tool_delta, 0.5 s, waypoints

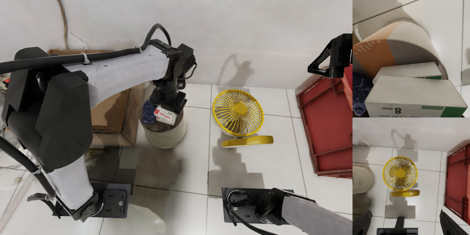R 315 243 213, 3 88 48, 100 -1 -4, 92. L -33 511 263, -1 100 -2, 91 0 -41, 68. Camera 724, -1 91 41, 100 1 0

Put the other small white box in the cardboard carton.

R500500500 L490479428501499499485
